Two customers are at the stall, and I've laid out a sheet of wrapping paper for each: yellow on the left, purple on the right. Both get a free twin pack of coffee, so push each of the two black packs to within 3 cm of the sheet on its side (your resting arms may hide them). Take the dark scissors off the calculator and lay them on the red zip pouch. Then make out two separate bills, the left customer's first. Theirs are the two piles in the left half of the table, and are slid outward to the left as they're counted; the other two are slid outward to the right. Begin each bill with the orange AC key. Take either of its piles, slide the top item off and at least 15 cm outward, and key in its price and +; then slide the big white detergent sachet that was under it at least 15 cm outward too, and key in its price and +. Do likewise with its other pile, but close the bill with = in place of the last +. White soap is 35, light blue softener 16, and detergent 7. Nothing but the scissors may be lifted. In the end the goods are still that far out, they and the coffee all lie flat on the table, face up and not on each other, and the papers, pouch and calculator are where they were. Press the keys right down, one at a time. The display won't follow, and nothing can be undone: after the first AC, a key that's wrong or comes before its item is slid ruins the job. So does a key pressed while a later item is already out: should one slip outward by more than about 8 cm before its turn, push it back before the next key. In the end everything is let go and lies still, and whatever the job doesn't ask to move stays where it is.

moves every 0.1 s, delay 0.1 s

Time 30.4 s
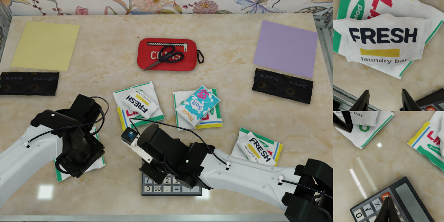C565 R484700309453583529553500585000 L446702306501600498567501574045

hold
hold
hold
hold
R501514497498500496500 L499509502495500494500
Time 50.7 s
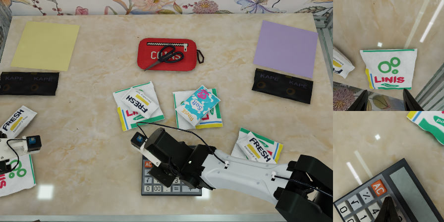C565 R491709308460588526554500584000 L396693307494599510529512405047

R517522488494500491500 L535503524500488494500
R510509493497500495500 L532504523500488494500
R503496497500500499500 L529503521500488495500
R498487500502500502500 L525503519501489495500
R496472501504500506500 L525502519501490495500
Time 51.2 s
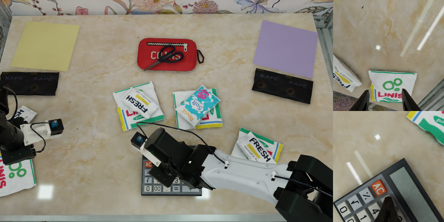C565 R491709308460588526554500584000 L409692315497599510537510408044

R494458502506500510500 L525503520501491495500
R493448503508500512500 L526503521501492495500
R505460493506499510500 L530503524502492495500
R518478482504499506500 L533503527502491494500
R529494473501498502500 L537503530503490494500
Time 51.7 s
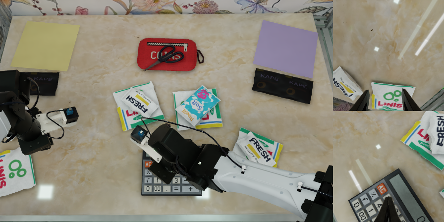C565 R490697309451581532554500584000 L418692321498600510543509410044

R532499470501498501500 L538503531503490493500
R529496470501498502500 L539503531503489493500
R527495469502497503500 L538503531502489493500
R527495470502497504500 L539503531502489493500
R528497470502497503500 L539504531502490494500
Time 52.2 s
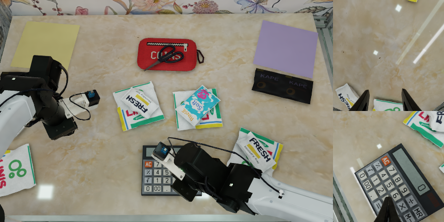C565 R503697298449580531553500585000 L432692331502599512550509414044

R521510477499498498500 L539504530502490494500
R514523484496499492500 L539504530502490493500
R513537492493500487500 L539505530502490493500
R517545494491500484500 L539505530502490493500
R523542491491499484500 L540505530501490494500
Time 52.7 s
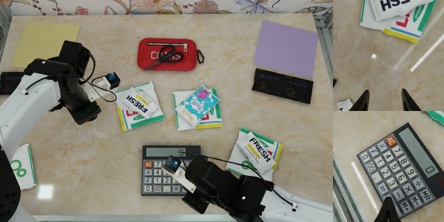C565 R509703292453584527552501586000 L446692342505599514558509419044

R527538486491499484500 L540505530501491494500
R532533481491498484500 L540506529501491494500
R535533478491498483500 L539507525500491494500
R530526481492498486500 L538508524499491494500
R525521484494498488500 L538508524499491494500
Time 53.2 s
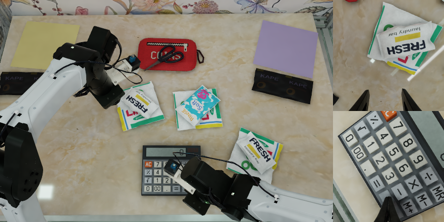C565 R512711291462589523553501585000 L461691353508598519564509424044

R518512488497498492500 L538508524498491494500
R511503493499498496500 L538509523498491495500
R504494497501498500500 L539510523498492495500
R498485500503498504500 L538511522498492495500
R495472502506498509500 L534512519497492496500
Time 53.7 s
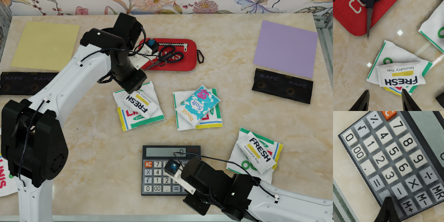C565 R513711291461589523553501585000 L476691364512597522571507430044

R492460504509498513500 L529512516497493496500
R492454504510498515500 L525513513497493497500
R498481500505498505500 L524515512496494497500
R503507497499498497500 L523517511497495497500
R506520496497498492500 L518519507496496498500
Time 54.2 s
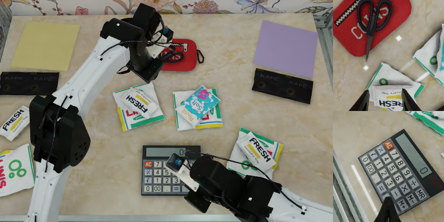C565 R509699293449581530553501585000 L487690372515596524576505435044

R505515496498498494500 L508524497494497500500
R503504497 L502526492494498501500
R502500498 L499526490494498501500
R502500498 L500522493496499500500
R502500498 L502512498499499499500
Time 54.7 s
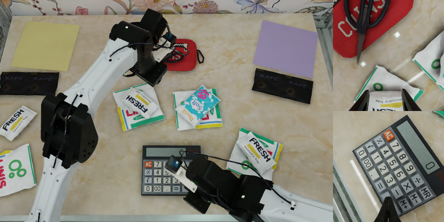C565 R510703292454584528553501585000 L487698370512598518577502437044

R502500498 L504506501
R502500498 L503505500
R502500498 L503505499501499498500
R502500498 L503501500502499497500
L504497502503499497500
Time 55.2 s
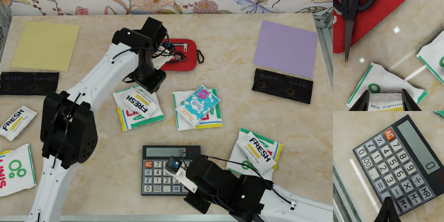C565 R511703292454584528551500586000 L486703368509599514577501437044

L504497502503499497500
L505495503503499497500
L505493504503499497500
L505493504503499497500
L505493504503500497500
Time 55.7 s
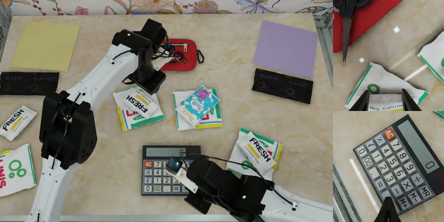C565 R511703292454584528551500586000 L486704367509599514578501437044

L505493504503500497500
L505493503503500497500
L504495502502500498500
L503498501
L502501500
L501503499
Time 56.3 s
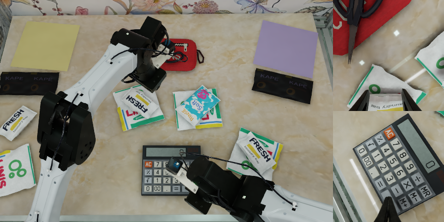C565 R511703292454584528551500586000 L487702369512598517578501437044

L500502500
L500503500
L499503499
L499502500
L499502499
L499502499
L499502499
L498515497501500498500
L496528496503500497500
L492523491505500495500
L493505495510500493500
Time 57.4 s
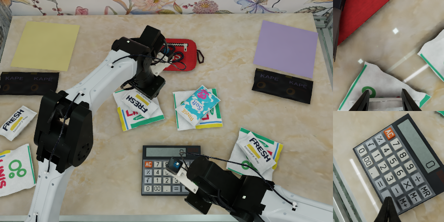C565 R511703292454584528551500586000 L485710364511598514578500437044

L490488493513502491500
L484487487512504492500
L479490484509503494500
L477492485507503496500
L477495485506502497500
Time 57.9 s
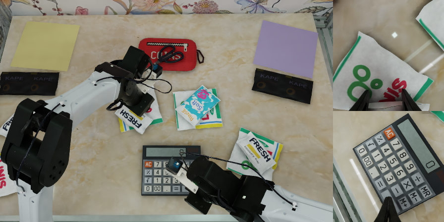C565 R511703292454584528551500586000 L478710354518596520577499436044

L476499482505502498500
L475502480505502498500
L475504480504502498500
L475505480504502499500
L476505481504501499500
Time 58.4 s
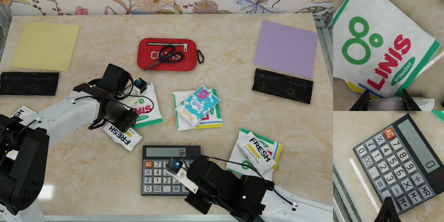C565 R511703292454584528551500586000 L468712343519596522576499435044

L475505479503502500500
L474505477501502501500
L473503476499502502500
L472501474498502504500
L471500472496502505500
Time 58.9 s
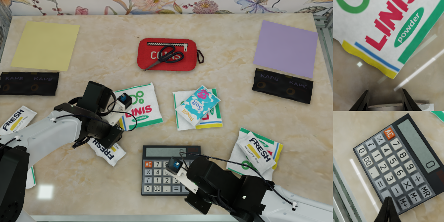C565 R511703292454584528551500586000 L458714332519596522576500436044

L470500468495502506500
L468501465493502507500
L466503462492501507500
L465504462491501508500
L465504461491501509500
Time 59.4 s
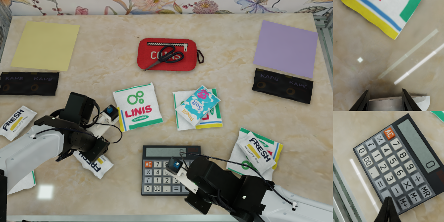C565 R511703292454584528551500586000 L448712322516597519576500435044

R497493502500501501500 L469504465492502508500
R494486504501501502500 L473504469493502506500
R487479508502501503500 L481498479492502507500
R480473513502501504500 L489492487491502507500
R476477516502501505500 L498482498489502509500
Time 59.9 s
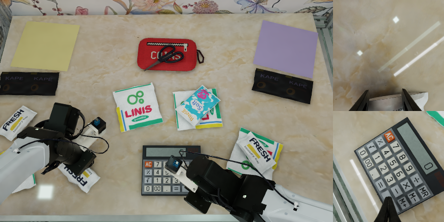C565 R510700293453583528551500586000 L440712312511599513577500436044

R478488515501501503500 L503476507489502510500
R483499512 L506477507488501510500
R485499511500501501500 L502484500487500509500
R487500509501501501500 L496488493491498507500
R490502507500501500500 L493489492495498505500
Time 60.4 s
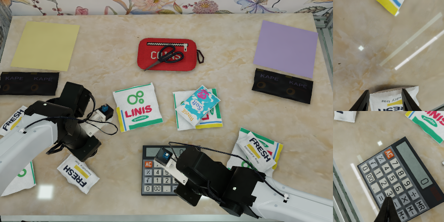C565 R504697296451582529551500586000 L444703318505600506574501433044

R493505506 L494490493498499504500
R494505505499501499500 L495487497501499503500
R495504505 L497485501503499502500
R495504505499501499500 L497485502504499501500
R495505504 L497486503504500501500
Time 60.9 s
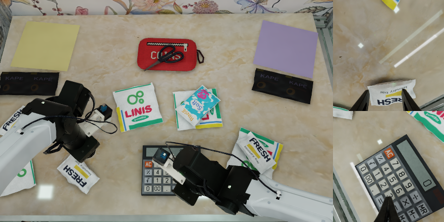C565 R503700297453584528551500586000 L443700316503600505575501434044

R496506504499501498500 L497487502504500501500
R495503504 L497491501
R495501504 L497494501
R495499505 L497496500
R495498505 L497497500
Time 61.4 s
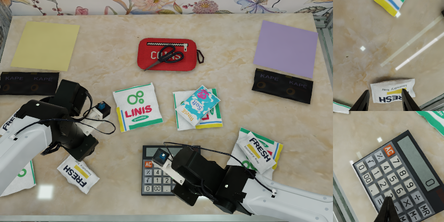C565 R504702297455585527551500586000 L443697317504599510575503434044

R494498505 L497497500
R495498505 L497497500
R496498504 L497497501
R498499503 L498498501
R499499502
hold
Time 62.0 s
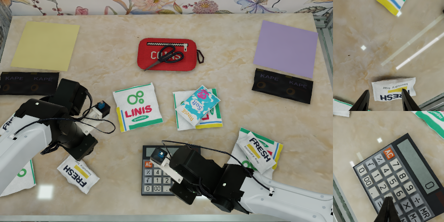C565 R502702297455585527552500586000 L443696317503599510575504434044

hold
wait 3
R503514499497500496500
R506527498495500492500
R512536493493500489500
R518535489492500488500
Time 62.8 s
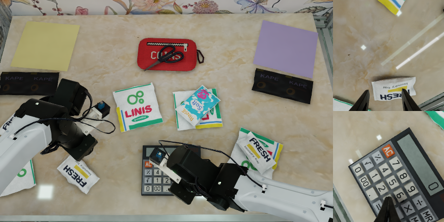C565 R503706297459588525552500585000 L443696317503600509575504434044

R522530486492500488500
R528531482491500487500
R525525484492500489500
R521521486493499491500
R513509491496499495500
R505497496499499500500
R498486501502499504500
R496472502504499508500
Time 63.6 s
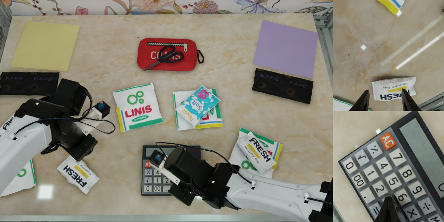C565 R504710297462590523552500585000 L443696317503600509575504434044

R493458503507499512500
R493452504508499514500
R490465507505500510500
R487481511502500505500
R483492515
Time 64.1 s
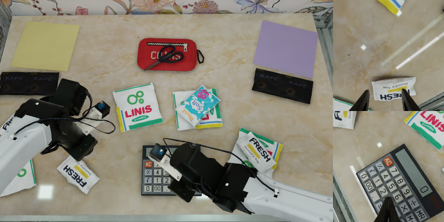C565 R500696299450581531552500585000 L443696317503600509575504434044

R482497516499501500500
R491512508497500496500
R499525501495500493500
R508537496493500490500
R510542494492500489500
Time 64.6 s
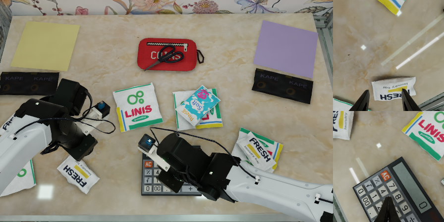C565 R494699304453583530553500585000 L443696317503600509575504434044

R514539491492500489500
R518536489492500489500
R523532486492500489500
R528533483491500487500
R524527485492499489500
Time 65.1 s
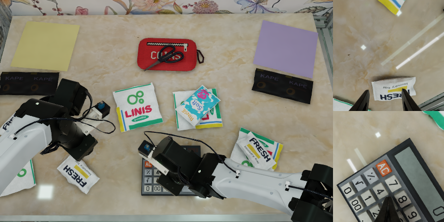C565 R496709303461589525554500584000 L443696317503600509575504434044

R521522487493499491500
R514509491496499495500
R506497496499500500500
R500487500501500503500
R498472501504500507500
R496458502506499511500
R496452503507499512500
R508467493505499509500
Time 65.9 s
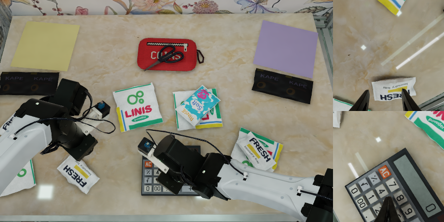C565 R495702304455585529553500584000 L443696317503600509575504434044

R520486483502499505500
R530500474500498502500 L505495505499503500517
R533504471500498501500 L510490510499507501517
R531502471500498502500 L518490518498512501510
R529501470501497503500 L523494519497516502500
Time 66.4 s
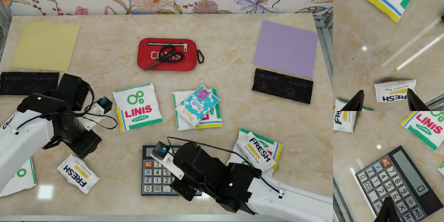C565 R502696299449580532553500585000 L445694321503599511573505432060

R523514477498498497500 L525499519495517502500
R517529484495499491500 L525502518495518502500
R516542491492500486500 L525502519495518502500
R520550493490500483500 L526501519495519502500
R525546489490499484500 L526501519495519502500
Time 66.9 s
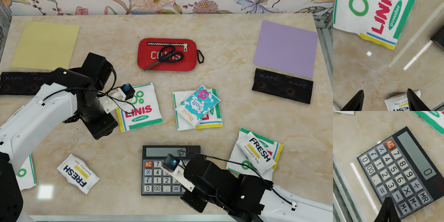C565 R508702293453583529552500585000 L456693333503600509558505419060

R529542484490499484500 L526501517495519502500
R533537480490498484500 L525502516494519502500
R536536477489498483500 L525502516494520503500
R530527481491498487500 L525503516493520503500
R525522484493498490500 L524503515493520503500
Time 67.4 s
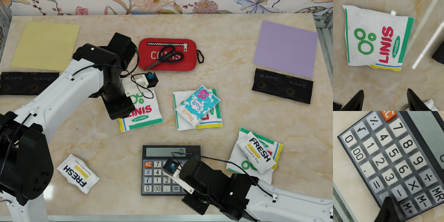C565 R512711292462590524553500585000 L468693346503600508538506408060

R518512488496498494500 L524504514492519503500
R511503492498498497500 L523504512492519503500
R505495496500498501500 L520512508492518503500
R499486500502498505500 L516519504491518504500
R495474502505498509500 L508524495491513504500
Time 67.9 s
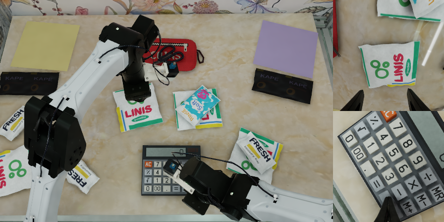C565 R512710292462589524553500585000 L479694358503600507518506402060

R494467502507498511500 L502523491492508503500
R495466502507498511500 L498520487493505502500
R496472500506498510500 L497517489494503501500
R498482499504498506500 L498515491495502501500
R501496497501498501500 L500510493496502500500
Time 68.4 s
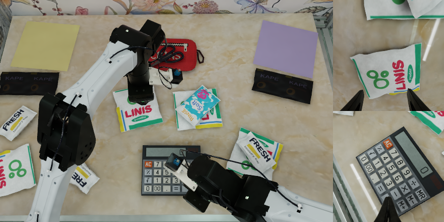C565 R509698294450581531553500585000 L481700358501600502510502400060

R503506496499498498500 L500508493497501500500
R504510496498498497500 L499508492496501500500
R505513496497498496500 L499508492496501500500
R505514495497498496500 L499506492496501500500
R504513495497498496500 L500505493497501500500
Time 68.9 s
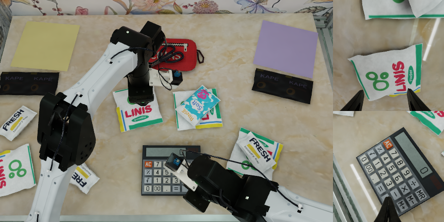C565 R509699293451581531553500585000 L480701358500600501509501400060

R505513495497498496500 L500503494
R504511496498498496500 L501501496
R504508496499498498500 L502499498
R503505496 L502497500
R502503496 L501497500
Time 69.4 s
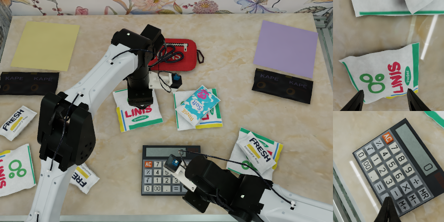C565 R510702293453584529553500585000 L480703356500600498509498400060

R503504496 L501497501
R503504496 L501497501
R503504496 L501498501
R503503497 L501497501
R502502498 L500498501
